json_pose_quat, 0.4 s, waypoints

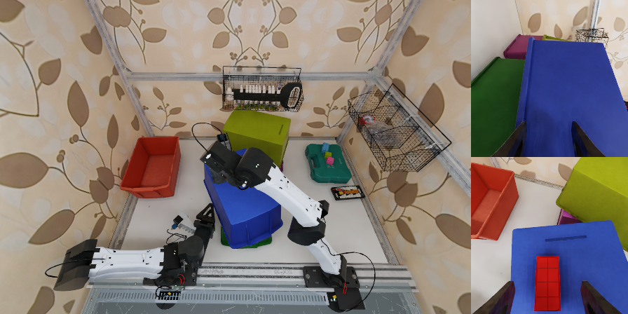R 276 94 335, 68 23 -70, 32 -95 1, 67. L 190 153 181, 98 -20 -5, 4 -8 100, 46. Camera -146 47 888, 65 2 -76, 1 -100 -1
{"right": {"position": [0.276, 0.094, 0.335], "rotation": [0.061, -0.908, -0.152, -0.385], "gripper": 0.067}, "left": {"position": [0.190, 0.153, 0.181], "rotation": [0.516, 0.577, 0.439, 0.456], "gripper": 0.046}}

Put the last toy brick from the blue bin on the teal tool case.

{"right": {"position": [0.281, 0.099, 0.308], "rotation": [0.053, -0.911, -0.156, -0.379], "gripper": 0.068}, "left": {"rotation": [0.517, 0.577, 0.439, 0.456], "gripper": 0.047}}
